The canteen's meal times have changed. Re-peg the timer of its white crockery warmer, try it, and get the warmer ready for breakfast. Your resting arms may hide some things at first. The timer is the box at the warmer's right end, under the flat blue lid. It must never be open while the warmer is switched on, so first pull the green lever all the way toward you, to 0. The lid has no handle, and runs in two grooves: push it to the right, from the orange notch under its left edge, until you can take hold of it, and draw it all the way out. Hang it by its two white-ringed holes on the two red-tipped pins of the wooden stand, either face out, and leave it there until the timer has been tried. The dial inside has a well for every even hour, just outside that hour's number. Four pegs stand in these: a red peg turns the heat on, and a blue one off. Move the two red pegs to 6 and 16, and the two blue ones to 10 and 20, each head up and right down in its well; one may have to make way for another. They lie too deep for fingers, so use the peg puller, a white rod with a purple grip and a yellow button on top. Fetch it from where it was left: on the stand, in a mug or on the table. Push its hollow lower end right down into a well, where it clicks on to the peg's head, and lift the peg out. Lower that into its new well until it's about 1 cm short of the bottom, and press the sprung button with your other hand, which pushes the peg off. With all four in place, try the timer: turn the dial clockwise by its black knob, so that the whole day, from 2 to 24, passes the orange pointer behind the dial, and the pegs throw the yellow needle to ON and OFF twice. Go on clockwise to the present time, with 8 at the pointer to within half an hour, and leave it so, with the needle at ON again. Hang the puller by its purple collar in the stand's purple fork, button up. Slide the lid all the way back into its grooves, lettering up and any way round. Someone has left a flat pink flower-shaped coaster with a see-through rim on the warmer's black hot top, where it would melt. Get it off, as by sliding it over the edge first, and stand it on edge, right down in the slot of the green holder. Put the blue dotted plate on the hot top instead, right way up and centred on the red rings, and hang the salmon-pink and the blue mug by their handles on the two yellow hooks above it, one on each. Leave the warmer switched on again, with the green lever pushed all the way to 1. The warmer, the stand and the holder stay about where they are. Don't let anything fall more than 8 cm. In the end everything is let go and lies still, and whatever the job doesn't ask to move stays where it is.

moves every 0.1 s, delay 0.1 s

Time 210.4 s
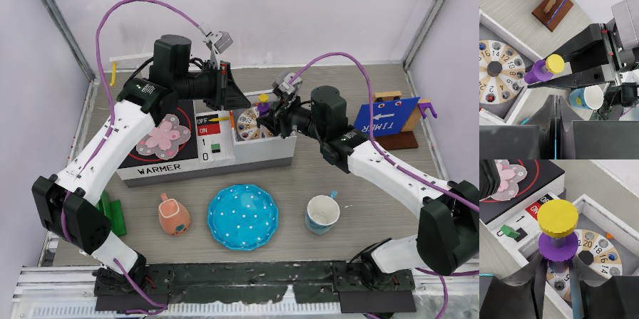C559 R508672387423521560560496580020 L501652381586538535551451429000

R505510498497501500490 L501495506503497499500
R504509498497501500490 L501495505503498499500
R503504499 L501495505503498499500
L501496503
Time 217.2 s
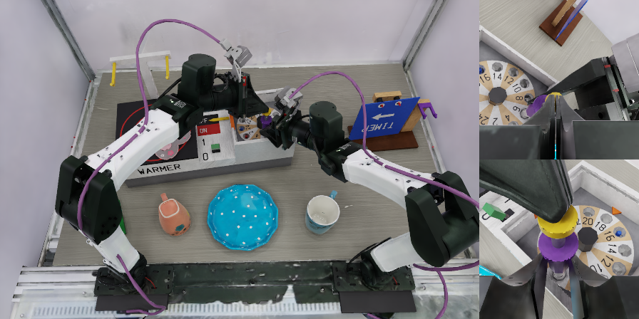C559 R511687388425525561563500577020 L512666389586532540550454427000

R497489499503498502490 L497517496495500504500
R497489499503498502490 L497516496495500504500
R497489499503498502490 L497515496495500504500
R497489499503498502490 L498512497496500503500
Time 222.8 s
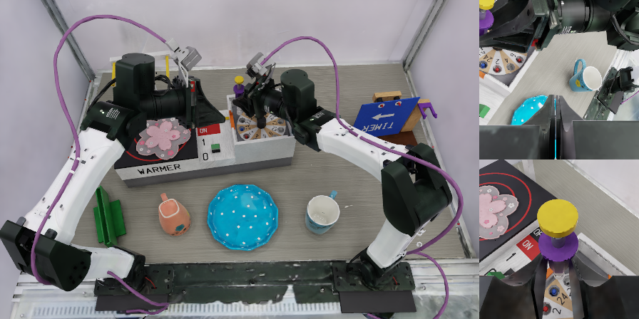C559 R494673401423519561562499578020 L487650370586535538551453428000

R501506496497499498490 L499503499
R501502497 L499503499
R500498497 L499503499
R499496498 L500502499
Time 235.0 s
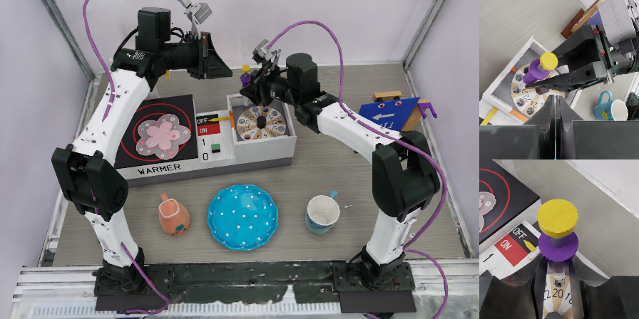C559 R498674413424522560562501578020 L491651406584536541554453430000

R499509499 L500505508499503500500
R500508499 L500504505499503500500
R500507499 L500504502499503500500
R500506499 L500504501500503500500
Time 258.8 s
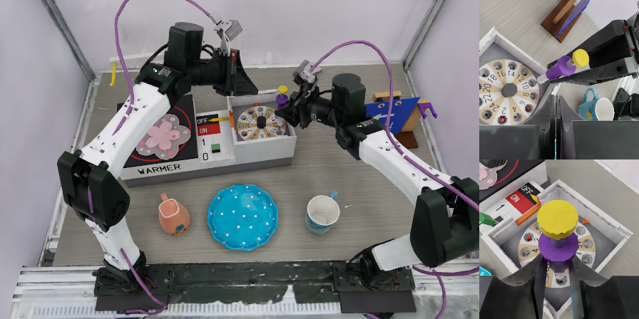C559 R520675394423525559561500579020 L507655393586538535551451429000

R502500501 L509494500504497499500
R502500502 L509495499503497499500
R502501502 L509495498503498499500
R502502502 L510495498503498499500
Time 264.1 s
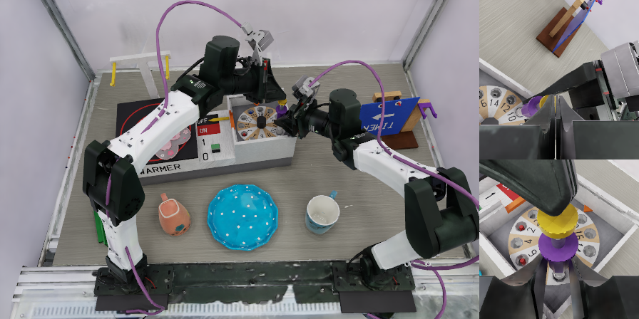C559 R521685395423523560561500579020 L524663396586534539551453428000

L499519499
R500499500 L499517499
R500497500 L498518499
R500495500 L498521498497499502500
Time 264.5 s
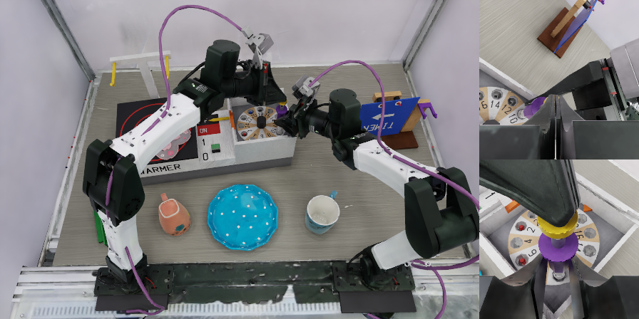C559 R521685395423523560561500579020 L524665396586533539551454427000

R500494500 L497524497497499503500
R500493500 L497522497496500503500
R500491501 L496521496496500503500
R499491500 L496520495495500504500
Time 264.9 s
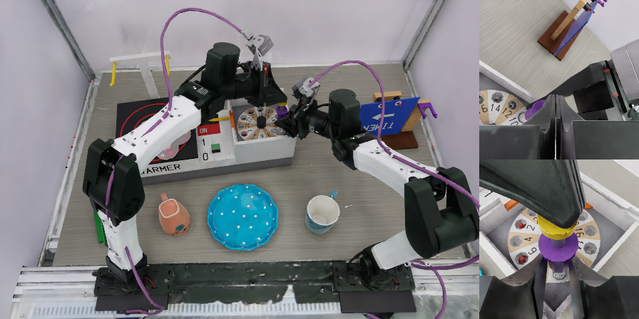C559 R521686395423524560562501579020 L524666397586532540550454427000

R499491500 L495520495495500504500
R499491500 L495520495495500504500
R499491500 L495520495495500504500
R499491500 L495520495495500504500
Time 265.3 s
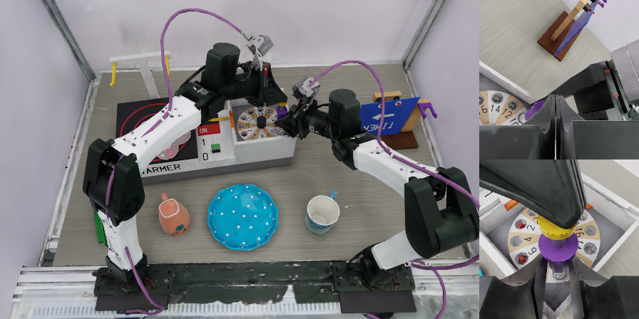C559 R521686395424524560562501579020 L524667397586532540550454427000

R499491500 L495516495495500504500
R499492500 L496514496496500504500
R500492500 L496514496496500504500
R500492501 L496513496496500504500
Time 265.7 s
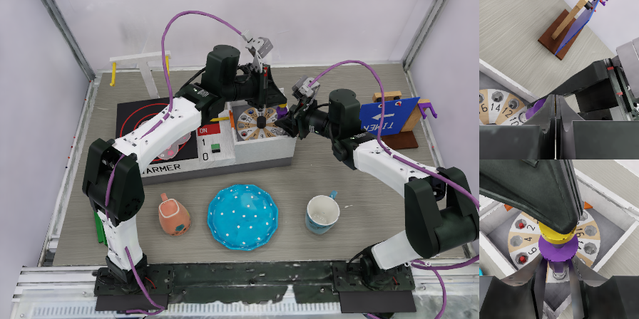C559 R521686394423524559562501579020 L524667397586532540550453427000

R500492501 L496513496496500504500
R500492501 L497513497496500504500
R500492501 L497512497496500503500
R501493502 L497511497496500503500
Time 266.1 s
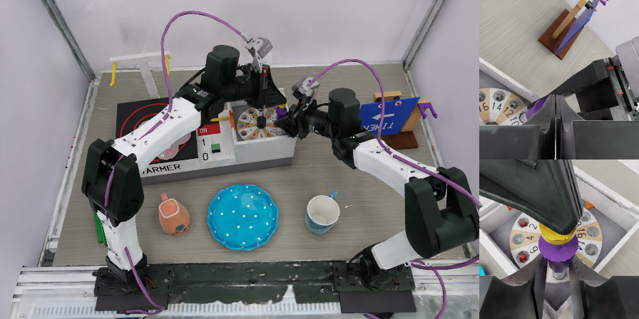C559 R521686394423525559561502579020 L524667396586532540551454427000

R501494502 L498511497497500503500
R501496502 L498511498497500503500
R500497502 L498511498497500503500
R501498502 L498511499497500503500
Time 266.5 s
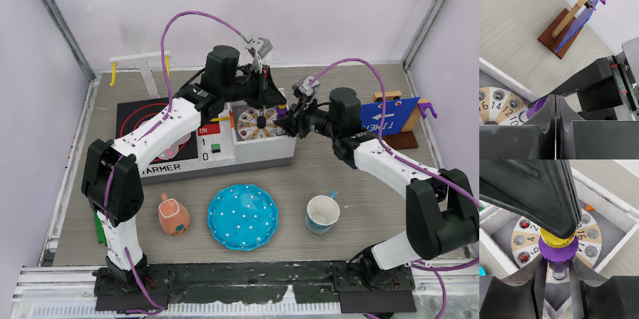C559 R521685394423524559561501579020 L524667396586532540551453427000

R501498502 L498511498497500503500
R500498502 L498510498497500503500
R500498502 L498510498497500503500
R500498502 L498511498497500503500
R500498502 L498511498497500503500
R500498502 L498511498497500503500
R500498502 L498511498497500503500
R500498502 L498511498497500503500
R500498502 L496496498497500503500
R500498502 L494481497497500503500
R500498502 L494477496497500503500
R500486501 L488465494
R500475501 L482450493503500498500
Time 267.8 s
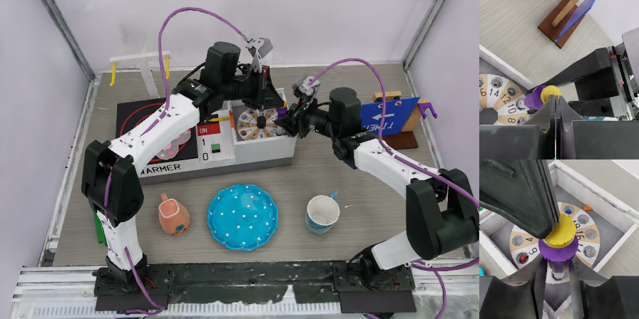C559 R521684395424524560562500578020 L521668393583542536554451432000

R497467498 L474443490507500495500
R495473492496498499490 L470428490513500490500
R496500488490498497490 L480422494517501486500
R498524489486498495490 L493426497519503485500
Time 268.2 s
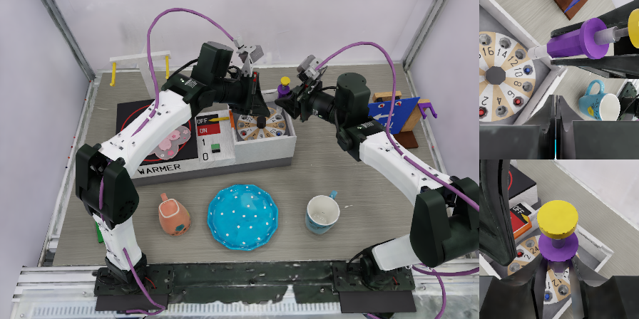C559 R521664398423511563563492577020 L510668388578552534560449439000

R497534489484498495490 L500436500518504486500
R484534483484498495490 L493448494516504487500
R471530479485498495490 L482450487516503487500
R466527477486498496490 L479447485517503487500
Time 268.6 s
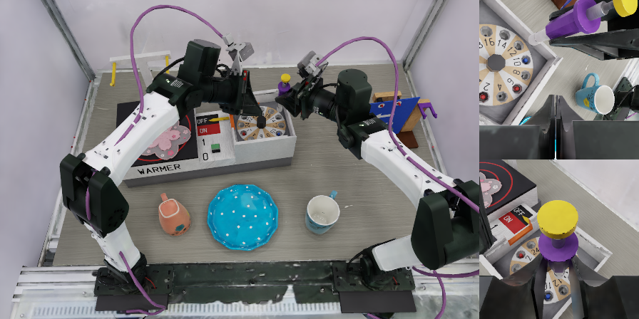C559 R518665396423514563562493578020 L506668383578553532560448439000

R462525482487499496490 L477439483520503485500
R464526490487501496490 L479438483521504485500
R468527495487502496490 L482446485519504486500
R468534500486501495490 L482447487519503487500
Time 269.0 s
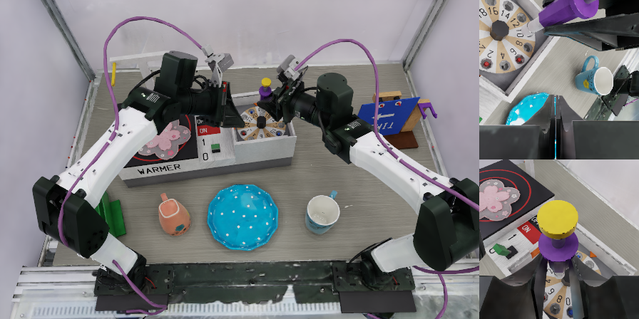C559 R506661392422513561561492579020 L495664375579551534560448439000

R472539504486501494490 L485450490519504488500
R475539506486501494490 L486453490518504488500
R477537504487501495490 L489453493518504488500
R484535500488500495490 L496453498518504488500
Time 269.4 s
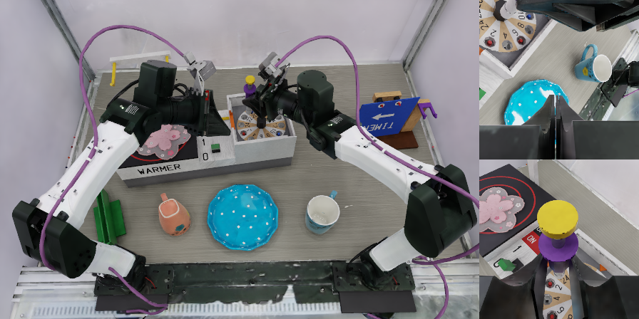C559 R498663395423515562562494578020 L488663369580550534559447439000

R490539497488500495490 L503454503518504489500
R494541496489499495490 L507455507518504489500
R495541495489499495490 L509456509518504490500
R494544495489498495490 L509456510518503490500
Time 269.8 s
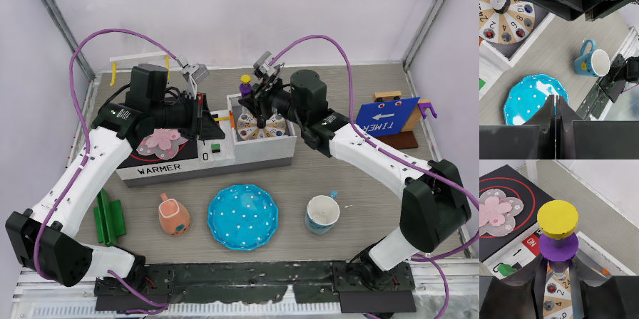C559 R497663396424514563563494578020 L486663367580549534558447439000

R495548494489498495490 L509456510518503489500
R495553494488498494490 L508456511518503490500
R495556493487498494490 L508458512518502490500
R496560492486498493490 L507463514516501492500
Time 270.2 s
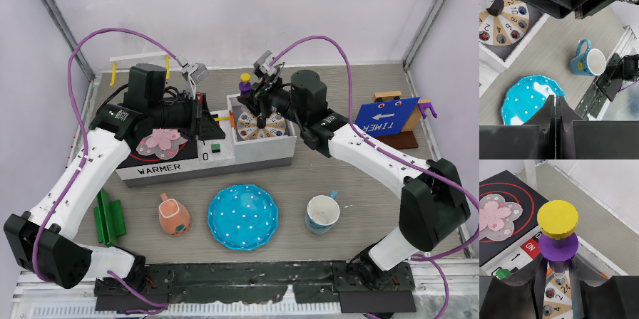C559 R497663396423512563563493577020 L487658366583545533555447435000

R496559491486498493490 L506474514513500494500
R497556491486498493490 L504484513510499496500
R497552491487498493490 L503491511507499497500
R497550491487498493490 L502495509505499498500
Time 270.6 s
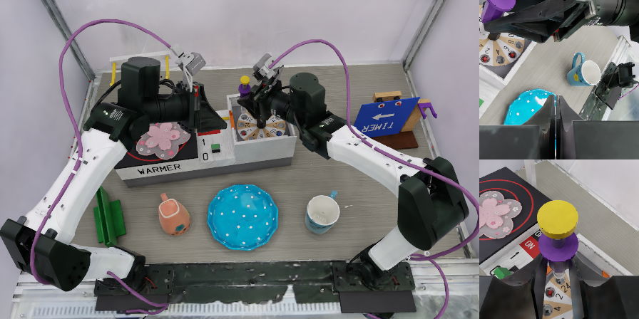C559 R497665396423512563563493577020 L488652369585537537552451430000

R497551491487498493490 L501499506
R497552491486498493490 L501502503
R497547491487498494490 L500504501
R498534492490498495490 L500506500
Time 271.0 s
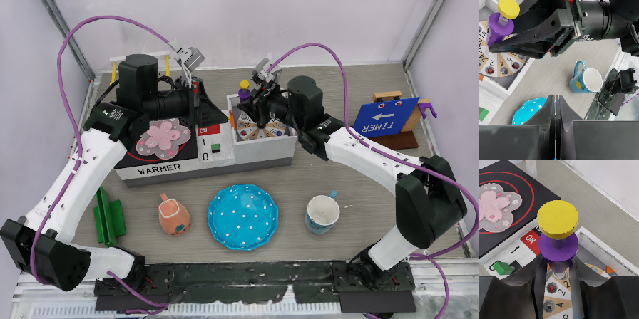C559 R496673396424519562562496578020 L488650370586534538551454428000

R499516493494499497490 L500507500497499501500
R500502496 L499507500497499501500
R499497498 L499506500
R500495499 L500505500
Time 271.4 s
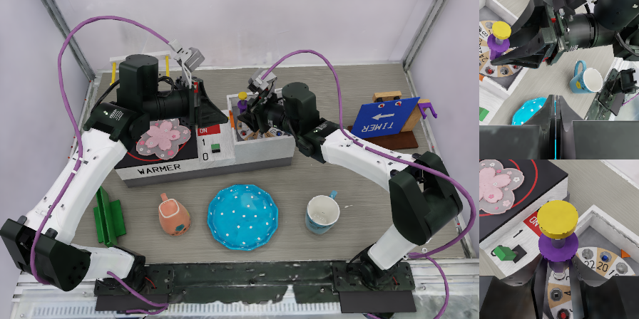C559 R496679394424525560562499579020 L488651370586535538551453428000

R500494500 L500503500
R500494500 L499503500
R500493500 L499503500
R499493500 L500503500
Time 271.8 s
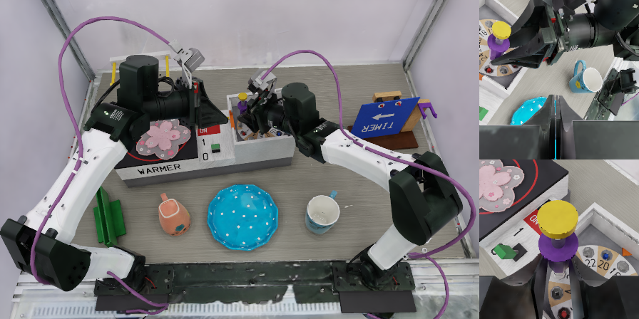C559 R496679394424526560562500579020 L488651370586535538551453428000

R500494500 L499503500
R500494500 L500503500
R500494500 L500503500
R500494500 L500502500
R500494501
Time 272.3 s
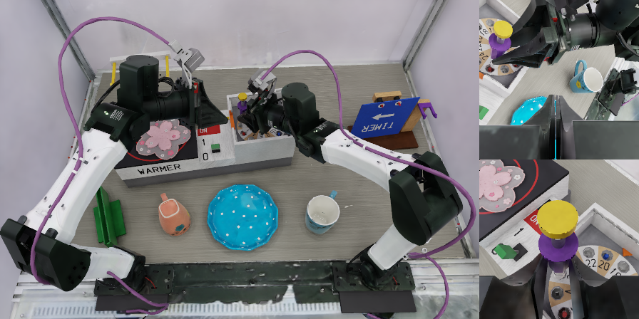C559 R496679394424526560562500579020 L488651370585535538552453429000

R500494501
R500494500
R500495501
R500496501
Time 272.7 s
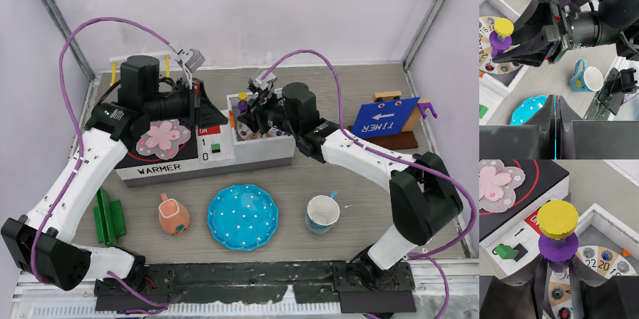C559 R496678394424525560562499579020 L488652370585536538552452429000

R500497501
R499498501
R499498501
R512492496 L508500506
R525485492 L516500512
R525486491 L516499513
R534489491499500500490 L520493517503500499500
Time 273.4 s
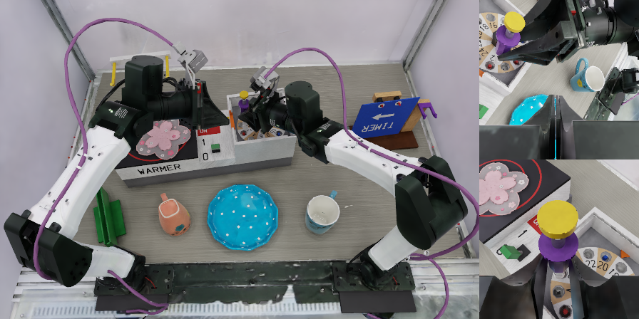C559 R499671392423521560561499579020 L491656372584540536553450432000

R539502492497499498490 L522484519506500497500
R531518494493499496490 L518479517508500497500
R535525499492499495490 L521480519507500497500
R536526503493498495490 L522483520506499497500
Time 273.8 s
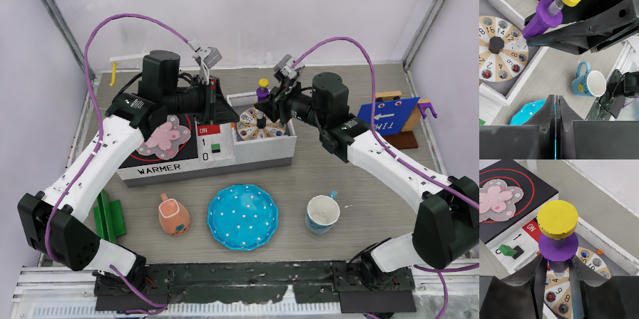C559 R509663392423516562562498578020 L496657376584541536553450432000

R529528503493498495490 L519482517506499497500
R529528505494499496490 L521484518506499497500
R523528503494498496490 L523484520506499497500
R515528499494497496490 L519481517507500496500
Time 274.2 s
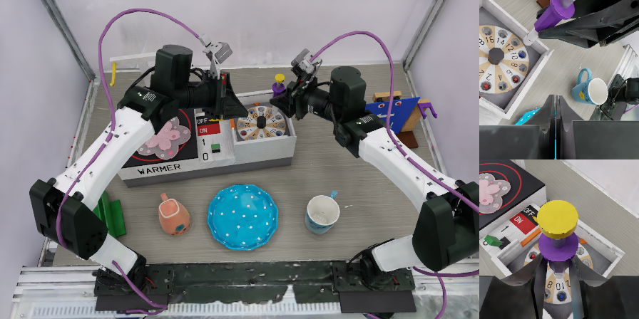C559 R517664394423518561562498579020 L501657380584541536554450432000

R511531499494498496490 L520482518507500496500
R506534498494499497490 L518484516506500496500
R503536497494499497490 L519481517506499496500
R503533498494499497490 L516481513506500496500
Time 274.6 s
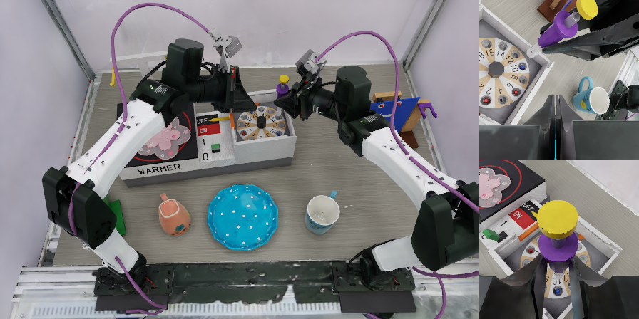C559 R520667394422519560561499579020 L506657385584541536554451431000

R502528499496500497490 L513482511506500496500
R502526500497500498490 L512482510506500496500
R502528501497500498490 L512481510506500496500
R504529501496500498490 L513482510506500497500
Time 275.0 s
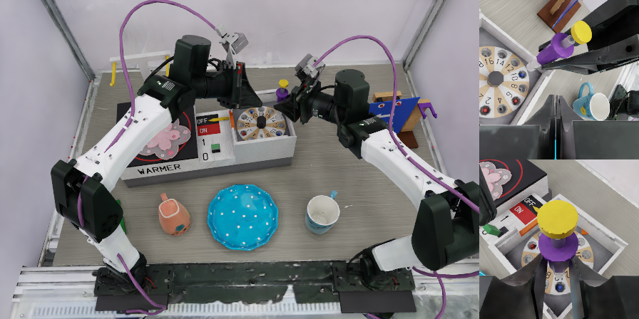C559 R520669394422520560561500580020 L509658387584541536554451432000

R503528502496500498490 L513482510506500497500
R503528502496500498490 L512483509506500497500
R503529501496500498490 L510484508505500497500
R503529501496500497490 L508485506505500497500
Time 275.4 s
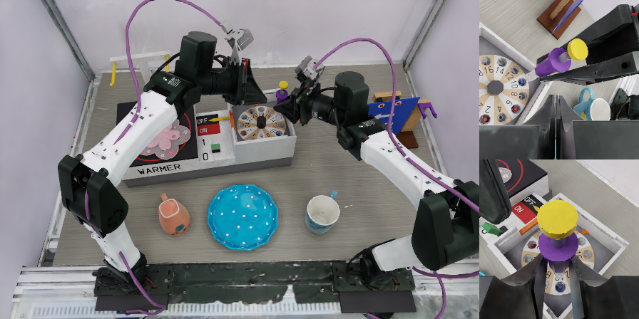C559 R519669394422519559560499580020 L512657389584540537553451431000

R503528501496501497490 L506484505505500497500
R503526502496501497490 L505484503505500497500
R503526502495501497490 L505483502505500497500
R504526502495501497490 L505483502505500497500
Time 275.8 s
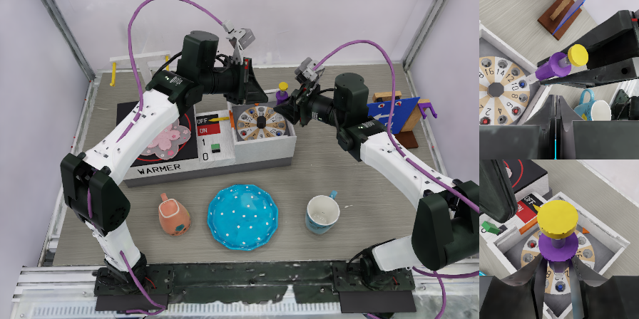C559 R519670394422519559560499580020 L512657390584540537554451431000

R503524502495501498490 L504484502505500497500
R502519502496501498490 L504485502505500497500
R502509502 L502490502503500497500
R502500502 L501494502
